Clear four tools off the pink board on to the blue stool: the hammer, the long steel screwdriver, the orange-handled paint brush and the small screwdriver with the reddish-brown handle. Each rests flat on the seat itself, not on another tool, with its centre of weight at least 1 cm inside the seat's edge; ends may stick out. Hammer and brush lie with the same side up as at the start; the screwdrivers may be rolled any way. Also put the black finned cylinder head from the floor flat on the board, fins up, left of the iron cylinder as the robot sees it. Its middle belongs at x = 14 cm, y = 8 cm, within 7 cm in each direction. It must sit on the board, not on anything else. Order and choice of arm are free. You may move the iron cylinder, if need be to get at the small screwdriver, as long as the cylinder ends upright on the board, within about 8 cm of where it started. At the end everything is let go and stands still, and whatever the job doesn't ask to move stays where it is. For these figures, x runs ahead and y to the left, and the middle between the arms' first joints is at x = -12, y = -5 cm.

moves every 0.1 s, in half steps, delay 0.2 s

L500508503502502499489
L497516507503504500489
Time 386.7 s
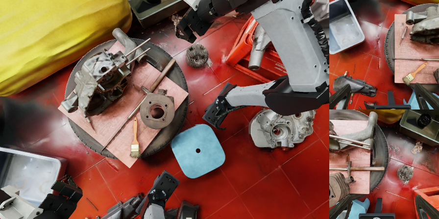C583 R519616330464590526562501579093 L430613211457586528559503581093

L496542518507508500482
L492560530512512503488
L488588548520520508482
L480604561529524513488
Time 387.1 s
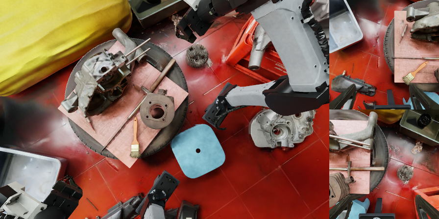C583 R519616330464590526562501579093 L430619212461587528560501580075

L472618574536528516482
L465616585541528520488
L461606590544528523482
L460598588546528526488
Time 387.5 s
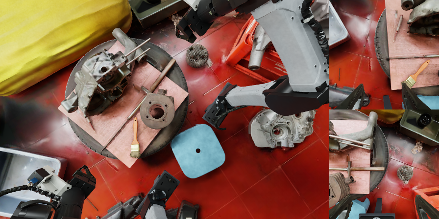C583 R519616330464590526562501579093 L431642217467587538566492575053

L460588588546528526493
L463588586543528526500
L461574590538524525500
L459560594534520523500
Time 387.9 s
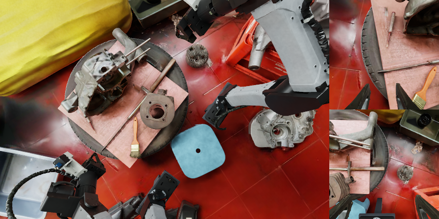C583 R519616330464590526562501579093 L430666226471579554573482566039

L454536590528514522500
L455522582524508520500
L466506562519504516500
L475498548515502514500
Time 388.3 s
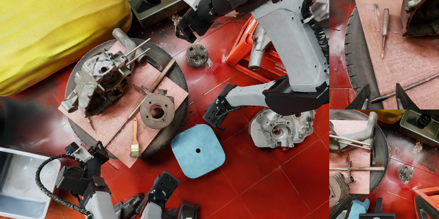C583 R519616330464590526562501579093 L426681237473572564579478558039

L482492530511500509500
L487490519507500507500
L491492511506500505500
L494494509
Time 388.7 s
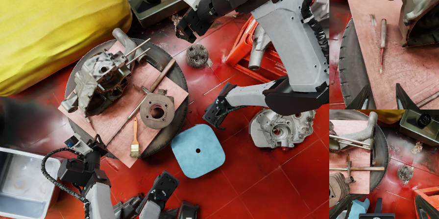C583 R519616330464590526562501579093 L423682243471567568581479555039

L496496508
L497498507
L499500506
L501500504
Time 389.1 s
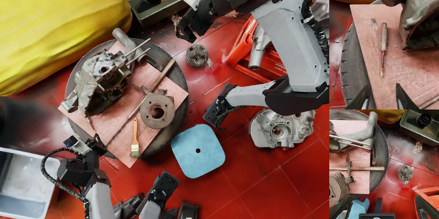C583 R519616330464590526562501579093 L422681244469566569581480555039

hold
hold
hold
hold
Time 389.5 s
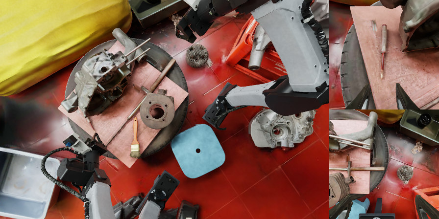C583 R519616330464590526562501579093 L422681244469565569581480555039

L499508506
L498516511499504498500
L492524520
L487522527
L478512531
